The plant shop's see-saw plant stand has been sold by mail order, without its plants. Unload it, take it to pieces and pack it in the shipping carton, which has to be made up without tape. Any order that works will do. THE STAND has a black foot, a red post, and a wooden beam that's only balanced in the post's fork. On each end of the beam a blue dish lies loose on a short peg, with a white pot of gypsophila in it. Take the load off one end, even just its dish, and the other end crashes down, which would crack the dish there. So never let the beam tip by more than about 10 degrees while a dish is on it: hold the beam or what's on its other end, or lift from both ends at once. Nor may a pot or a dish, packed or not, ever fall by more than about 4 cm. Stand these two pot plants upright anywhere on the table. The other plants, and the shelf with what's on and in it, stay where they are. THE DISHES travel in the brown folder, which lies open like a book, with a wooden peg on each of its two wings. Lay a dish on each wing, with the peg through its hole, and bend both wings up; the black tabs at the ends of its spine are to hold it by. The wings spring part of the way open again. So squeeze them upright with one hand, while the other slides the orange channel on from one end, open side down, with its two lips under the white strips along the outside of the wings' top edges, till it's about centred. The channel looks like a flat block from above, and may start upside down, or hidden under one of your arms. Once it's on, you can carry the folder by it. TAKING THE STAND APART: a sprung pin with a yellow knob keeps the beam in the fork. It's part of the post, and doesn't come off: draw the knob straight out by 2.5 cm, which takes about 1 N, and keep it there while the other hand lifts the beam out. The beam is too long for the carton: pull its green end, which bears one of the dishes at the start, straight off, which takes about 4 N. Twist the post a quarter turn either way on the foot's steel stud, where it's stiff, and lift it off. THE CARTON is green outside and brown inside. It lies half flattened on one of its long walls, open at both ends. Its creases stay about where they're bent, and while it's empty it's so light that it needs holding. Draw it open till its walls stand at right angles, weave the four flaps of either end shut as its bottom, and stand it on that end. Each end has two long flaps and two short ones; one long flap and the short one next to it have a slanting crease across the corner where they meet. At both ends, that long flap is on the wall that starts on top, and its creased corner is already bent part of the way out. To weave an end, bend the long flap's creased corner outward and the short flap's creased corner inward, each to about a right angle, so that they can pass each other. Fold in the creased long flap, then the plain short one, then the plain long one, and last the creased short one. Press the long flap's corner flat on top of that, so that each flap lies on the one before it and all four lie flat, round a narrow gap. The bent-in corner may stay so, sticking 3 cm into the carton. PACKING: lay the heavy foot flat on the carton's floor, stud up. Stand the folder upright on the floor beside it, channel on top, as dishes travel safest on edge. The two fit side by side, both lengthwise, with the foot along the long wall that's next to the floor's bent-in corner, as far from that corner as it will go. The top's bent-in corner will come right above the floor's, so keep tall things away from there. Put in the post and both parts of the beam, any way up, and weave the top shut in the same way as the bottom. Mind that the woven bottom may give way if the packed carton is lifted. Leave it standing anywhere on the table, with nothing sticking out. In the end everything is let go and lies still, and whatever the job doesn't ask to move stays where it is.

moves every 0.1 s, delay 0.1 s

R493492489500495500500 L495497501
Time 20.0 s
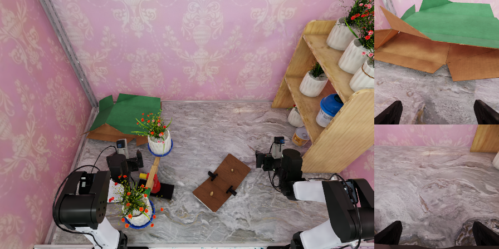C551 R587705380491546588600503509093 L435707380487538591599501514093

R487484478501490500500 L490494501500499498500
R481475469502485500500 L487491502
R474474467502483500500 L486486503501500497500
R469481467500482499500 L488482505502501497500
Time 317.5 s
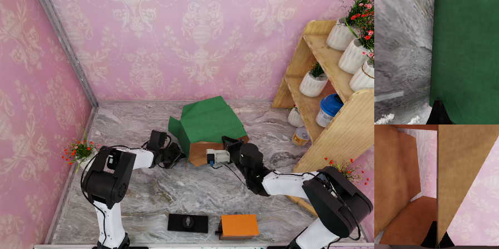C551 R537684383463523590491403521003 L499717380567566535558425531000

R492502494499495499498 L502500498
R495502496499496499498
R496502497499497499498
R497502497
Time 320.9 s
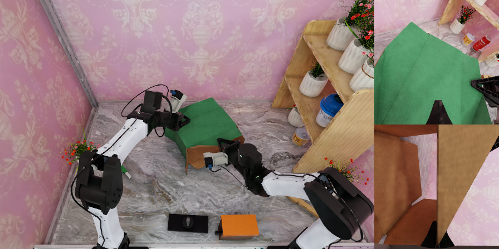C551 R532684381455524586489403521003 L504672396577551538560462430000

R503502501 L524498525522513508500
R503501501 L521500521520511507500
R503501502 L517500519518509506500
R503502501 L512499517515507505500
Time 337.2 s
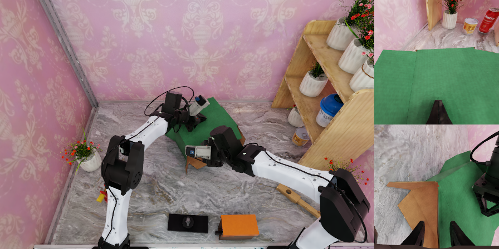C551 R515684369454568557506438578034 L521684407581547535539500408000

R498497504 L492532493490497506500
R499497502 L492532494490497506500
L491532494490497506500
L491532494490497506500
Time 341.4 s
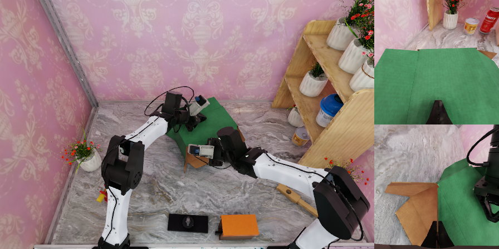C551 R514687371439558555513439579002 L521684408581546536540501408000

R498505505517486518498 L492532492489498506500
R496505506519486517499 L493532492489498506500
R496504507519487514499 L492532492489498506500
R497503506518488512498 L493532491488498505500
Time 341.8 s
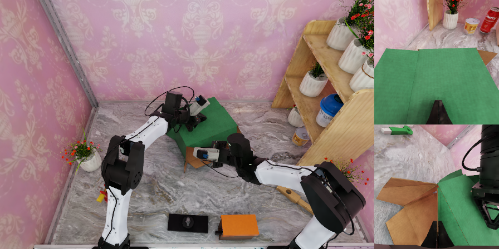C551 R513689373425538554517432572002 L521684408581546536540501408000

R498502506514492508498 L493531490488498505500
R499502506511494505499 L493532490488499505500
R501502503508496503499 L494532489488499505500
R503501503506498501498 L494532488487499505500
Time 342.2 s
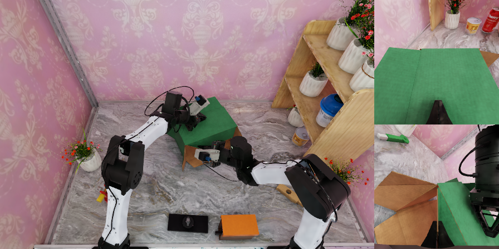C551 R511690376419525552519426565002 L521684409580546537541502409000

R504502501504498500499 L494532488487499505500
R505502501504499500498 L494532488487499505500
R504502500504498500514 L494532488487499505500
R504502500503498500507 L494532488487499505500
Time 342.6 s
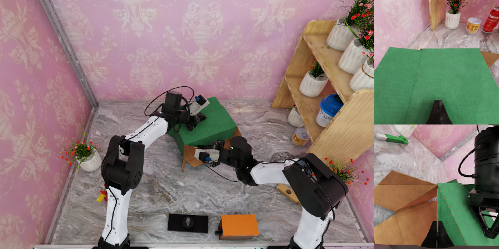C551 R511690377418524553519426564005 L521684409580546537541502409000

R504504498503498499513 L493532488487499505500
R503507496502497498507 L493532488487499505500
R511505491503497497510 L494532488487499505500
R518506484502496497500 L494532488487499505500
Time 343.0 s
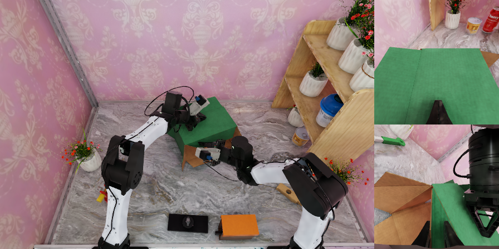C551 R512688377418522553522426563020 L521684409580546537541502409000

R529504479501497496500 L494532488487499505500
R534499475500497497500 L493532489487499505500
R536491484495499499500 L494532488487499505500
R537491494489502500500 L494532488487499505500
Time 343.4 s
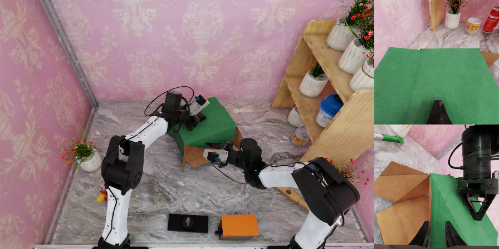C551 R522685375420520556525426563022 L521684409580546537541502409000

R529500496487501499500 L494532488487499505500
R528496497482502499492 L493532489487499505500
R530486501478502500492 L493532489487499505500
R537470505477504502481 L494532488487499505500
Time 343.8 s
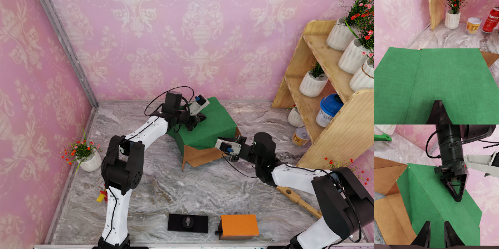C551 R533678379425524561535435568015 L521684409580546537541502409000

R540463506477506504485 L494532488487499505500
R538473502473505504500 L494532488487499505500
R536484500470505505500 L494532488487499505500
R536498499469505506500 L494532488487499505500
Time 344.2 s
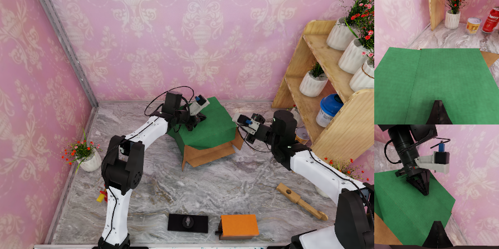C551 R546659388431525568548446569000 L521684409580546537541502409000

R535507498469506507500 L494532488487499505500
R530528496470506508500 L493532489487499505500
R525543498471506509500 L493532489487499505500
R514548496476502506500 L494532488487499505500
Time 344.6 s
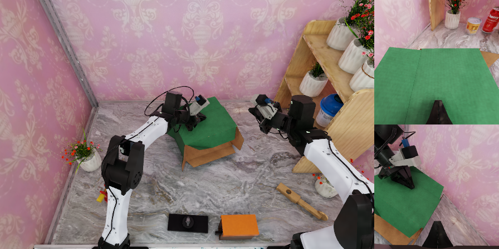C551 R561654392439535571564470570000 L521684409580546537541502409000

R508555495480500505500 L494532488487499505500
R504557493484499505500 L494532488487499505500
R505562493486500505500 L494532488487499505500
R503552493489499503500 L493532489487499505500
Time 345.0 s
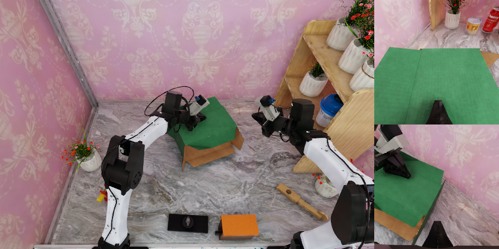C551 R565667394441542569571486569000 L521684409580546537541502409000

R502549494491498503500 L493532489487499505500
R501548495494498502500 L494532488487499505500
R502554495494499502500 L494532488487499505500
R501550493494498502500 L494532488487499505500
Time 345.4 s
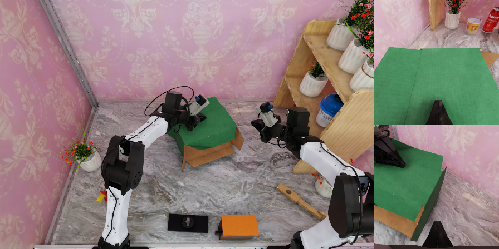C551 R566676394442544569574492567000 L521684409580546537541502409000

R500543493495498501500 L494532488487499505500
R500535494497497500500 L494531488487499505500
R500534493497497500500 L493532489487499505500
R500535491496497499500 L493532489487499505500
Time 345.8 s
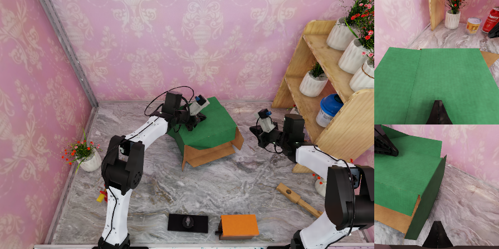C551 R567685395442545569576497565000 L521684409580546537541502409000

R500534490496497499500 L494532488487499505500
R500530490497497499500 L494532488487499505500
R499529490497496499500 L494532488487499505500
R500529490496496499500 L494531488487499505500
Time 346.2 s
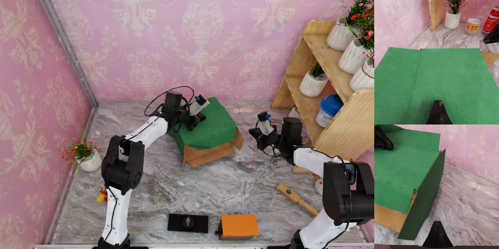C551 R567690395443544569577499564000 L521684409580546537541502409000

R500529489496496498500 L494532488487499505500
R499530488495496498500 L494532488487499505500
R498528487495496498500 L493532489487499505500
R498525487496496498500 L493532489487499505500
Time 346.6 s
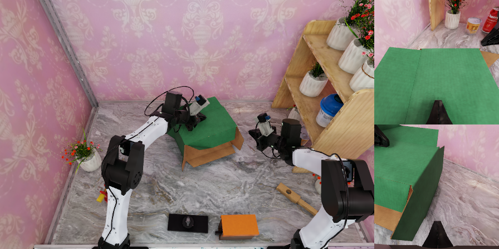C551 R568692396443544569577500564000 L521684409580546537541502409000

R498523487496496498500 L493532488487499505500
R498522487496495498500 L494532488487499505500
R498522487496495498500 L494532488487499505500
R498522487496495497500 L494532488487499505500
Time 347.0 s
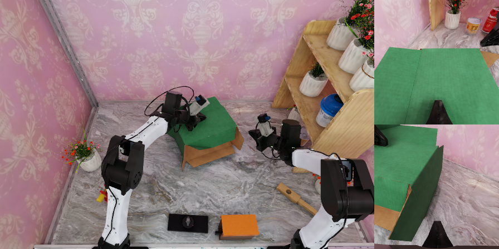C551 R568693396443544570578500563000 L521684409580546537541502409000

R498522487496495497500 L494532488487499505500
R498523486495495497500 L494532488487499505500
R498523486495495497500 L493532489487499505500
R498523486495495497500 L493532489487499505500
R498523486495495497500 L494532488487499505500
R498523486495495498500 L494532488487499505500
R498521487496495498500 L494532488487499505500
R497515490497496498500 L494532488487499505500
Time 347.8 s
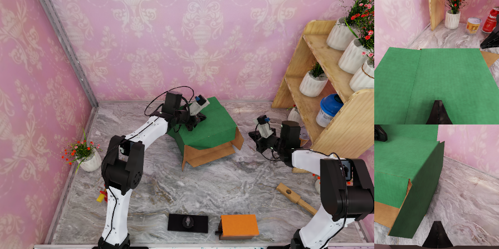C551 R568696394444546568577501563000 L521684409580546537541502409000

R497508493499496499500 L494532488487499505500
R497506493499496499500 L494532489487499505500
R497507493499496499500 L493532489487499505500
R497507493499496499500 L493532489487499505500
R497506493499496499500 L494531488487499505500
R497507493499496499500 L494532488487499505500
R496507493499496499500 L494532488487499505500
R497507493499496499500 L493532489487499505500
R497506493499496499500 L494532488487499505500
R497506493499496499500 L494532488487499505500
R497507493499496499500 L494532488487499505500
R497507493499496499500 L493532489487499505500
R497506493499496499500 L493531489487499505500
R497506493499496499500 L494532488487499505500
R497507493499496499500 L494532488487499505500
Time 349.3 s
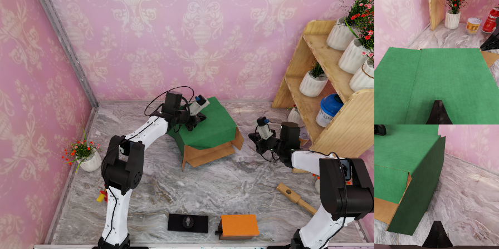C551 R568697394444546568577500564000 L521684409580546537541502409000

R497507493498496499500 L494532488487499505500
R497506493498496500500 L494532488487499505500
R497506493498496500500 L494532488487499505500
R496506494499496500500 L493532489487499505500
R497506494499496500500 L493532489487499505500
R497506494499496499500 L494532488487499505500
R496506494499496500500 L494532488487499505500
R497506494499496500500 L494532488487499505500
R497506494499496500500 L494532488487499505500
R496506494499496500500 L494531488487499505500
R496506494499496499500 L493532489487499505500
R496506494499496499500 L493532489487499505500
R497506494499496499500 L494532488487499505500
R497506494499496499500 L494532488487499505500
R497506494499496500500 L494532488487499505500
R497506494499496500500 L494532488487499505500
R497506494499496500500 L494532488487499505500
R496506493499496500500 L493531489487499505500
R496507493499496499500 L493532489487499505500
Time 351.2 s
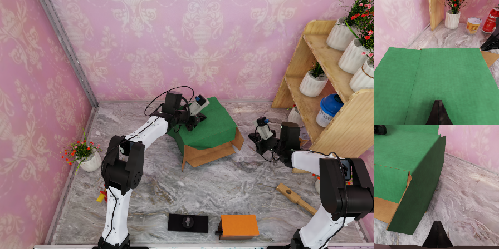C551 R568697394443547568577501564000 L521684409580546537541502409000

R497506494499497499500 L494532488487499505500
R498505495499497499500 L494532488487499505500
R498504496499497500500 L494532488487499505500
R497504496 L493532489487499505500
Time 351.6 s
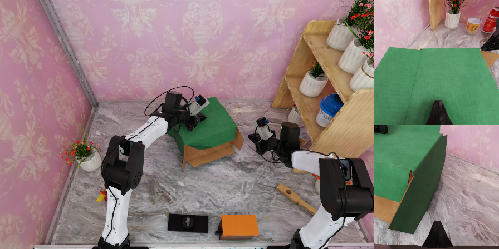C551 R568697394443547567576500564000 L521684409580546537541502409000

R497505496 L494532488487499505500
R498504496 L494532488487499505500
R498504496 L494532488487499505500
R498504496 L493531489487499505500
R498504496 L493532489487499505500
R498504496 L494532488487499505500
R498504496 L494532488487499505500
R498504496 L494532488487499505500
R498504496 L494532488487499505500
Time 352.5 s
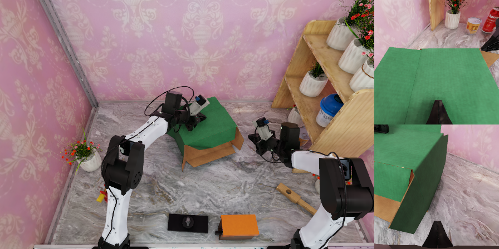C551 R568697393442547567576501565000 L521684409580546537541502409000

R499503497 L494531488487499505500
R499503497 L494532488487499505500
R500502499 L493532489487499505500
L493532489487499505500
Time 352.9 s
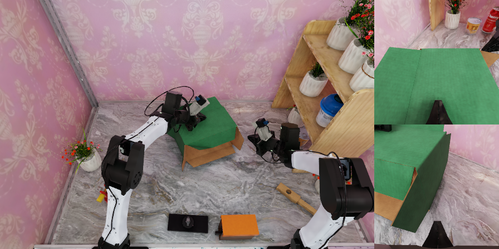C551 R567698393441547566575501566000 L521684409580546537541502409000

L493532489487499505500
L494532488487499505500
L494532488487499505500
R504499485 L494532488487499505500
R507498471 L494532488487499505500
R507495469 L494532488487499505500
R497482472505502500500 L494532488487499505500
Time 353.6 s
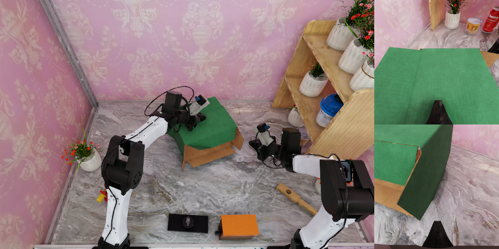C551 R569702387442550564575504566000 L521684409580546537541502409000

R487477474507505500500 L493532489487499505500
R474480477506509500500 L493532488487499505500
R465480485506513501500 L494531488487499505500
R470480497507515502500 L494532488487499505500
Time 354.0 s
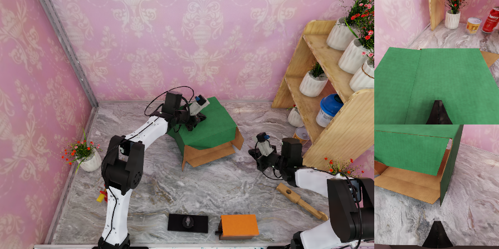C551 R564700375443550565576503565000 L521684409580546537541502409000

R474481508507517502500 L494532488487499505500
R475479517507519503500 L493532489487499505500
R476478531507516503500 L494532489487499505500
R476478542507513503500 L494532488487499505500
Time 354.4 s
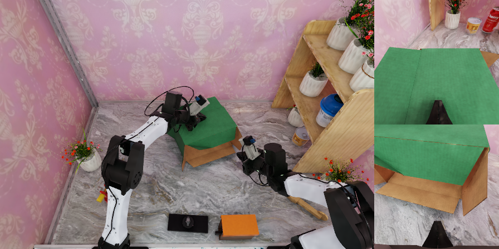C551 R549700373448550569581502559000 L521684409580546537541502409000

R488478541507511503500 L494532488487499505500
R490477541507509503500 L494532488487499505500
R486479540507507503500 L493532488487499505500
R483481543507505503500 L493532489487499505500
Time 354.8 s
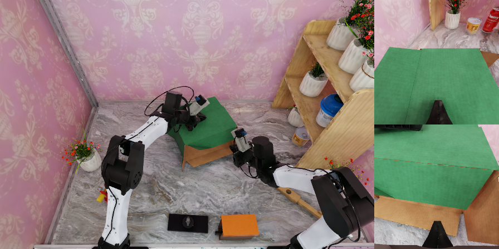C551 R546699383453549573584501554000 L521684409580546537541502409000

R483484541508504503500 L494532488487499505500
R490483528507504503500 L494532488487499505500
R494480519507504503500 L494532488487499505500
R496479513507504503500 L493532489487499505500
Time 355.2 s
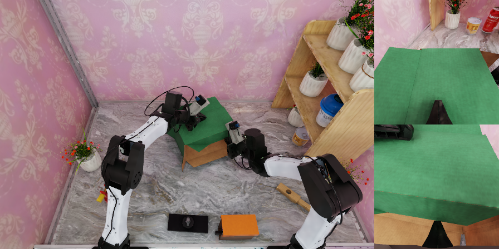C551 R542700392453549574585501553000 L521684409580546537541502409000

R497479512507504503500 L494532488487499505500
R500480505507503503500 L494532488487499505500
R503480498506503503500 L494532488487499505500
R510482484505503503500 L493532489487499505500
R516482472505503502500 L493532489487499505500
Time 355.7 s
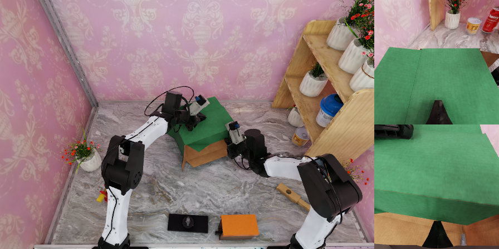C551 R543701390453549574585501553000 L521684409580546537541502409000

R513477479506503503500 L494532488487499505500
R515474482507503503500 L494532488487499505500
R520476482507503503500 L494532488487499505500
R523481480506503502500 L494532488487499505500
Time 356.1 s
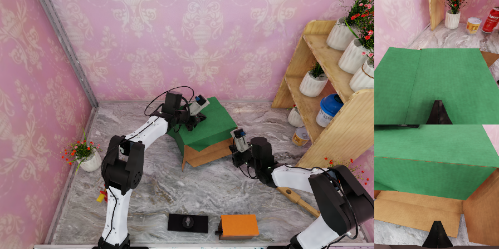C551 R547700381454550574585501553000 L521684409580546537541502409000

R529482487506500502500 L494532488487499505500
R533484494505497502500 L493532489487499505500
R527487497504497501500 L493531489487499505500
R525490502503493500500 L494532488487499505500
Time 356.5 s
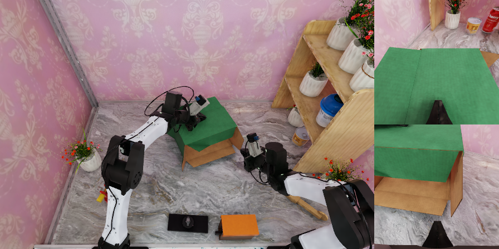C551 R561699377456548576587502549000 L521684409580546537541502409000

R524492508503490500500 L494532488487499505500
R524493511503490500500 L494532488487499505500
R519493519503490499500 L493532489487499505500
R509493522503489499500 L494532488487499505500
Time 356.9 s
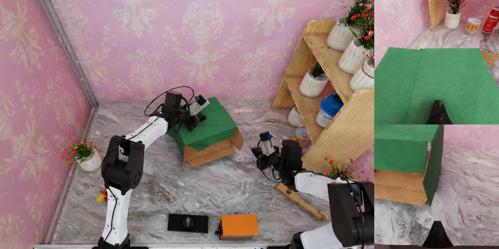C551 R570700379453549573585502553000 L521684409580546537541502409000

R501491518503491499500 L494531488487499505500
R496492518503494500500 L494532488487499505500
R492492518503496500500 L493532489487499505500
R491493520503497500500 L494532488487499505500
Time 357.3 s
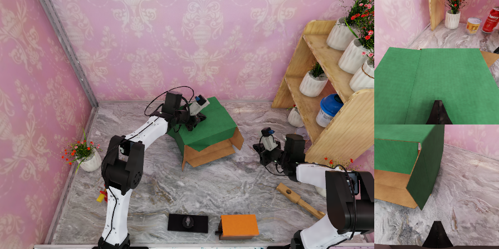C551 R572701384448549570581502559000 L521684409580546537541502409000

R492492519503498500500 L494532488487499505500
R491490517504498500500 L494532488487499505500
R491490516504499500500 L493532489487499505500
R491490515504499500500 L493532489487499505500
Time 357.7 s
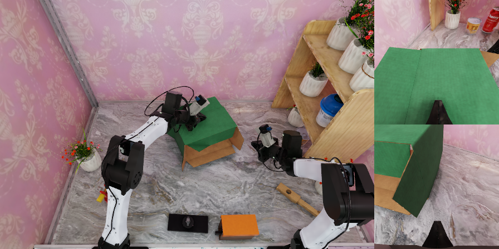C551 R571702388447550569580503560000 L521684409580546537541502409000

R492489515504500500500 L494532488487499505500
R493489516504500500500 L494532488487499505500
R494488516504500500500 L494532488487499505500
R495489514504501500500 L494532488487499505500
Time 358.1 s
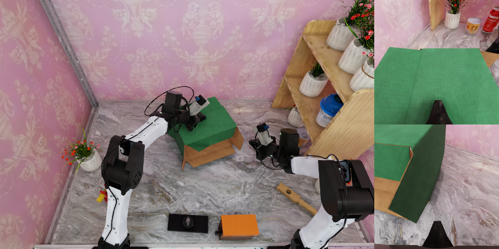C551 R569702390446550568579503561000 L521684409580546537541502409000

R496489511504501500500 L494532488487499505500
R497489509504501500500 L494532488487499505500
R498489509504502500500 L493531489487499505500
R498489509504502500500 L493532489487499505500
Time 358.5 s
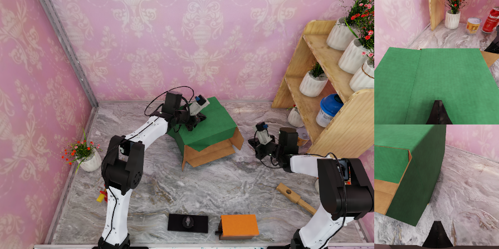C551 R569702391446550568579503561000 L521684409580546537541502409000

R498489509504502500500 L494532488487499505500
R498489509504502500500 L494531488487499505500
R498489509504502500500 L494532488487499505500
R499489508504501500500 L493532489487499505500
R500491507503501500500 L494532488487499505500
R501495504 L494532488487499505500
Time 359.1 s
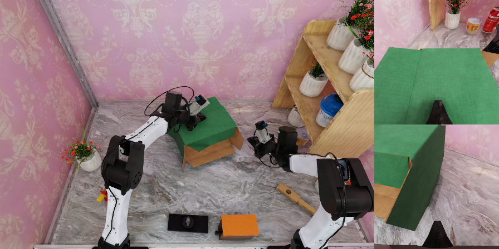C551 R568701392446548569579501561000 L521684409580546537541502409000

R501497502 L494532488487499505500
R500498502 L494532488487499505500
R500498502 L494532488487499505500
R500498501 L494532488487499505500
R500498501 L493531489487499505500
R500498501 L493532489487499505500
R500498501 L493532489487499505500
R500498501 L494532488487499505500
R500498501 L494531488487499505500
R500498501 L494531488487499505500
R500498501 L494531488487499505500
R500498501 L494532488487499505500
L494532488487499505500
L493532489487499505500
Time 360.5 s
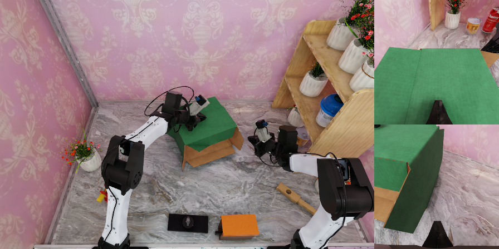C551 R568700393447548570580501560000 L521684409580546537541502409000

L493532489487499505500
L494531488487499505500
R490500496 L494532488487499505500
R480500491 L494532488487499505500
R471500488500496500500 L493531489487499505500
R469500485500493500500 L494532488487499505500
R471498488500489500500 L494532488487499505500
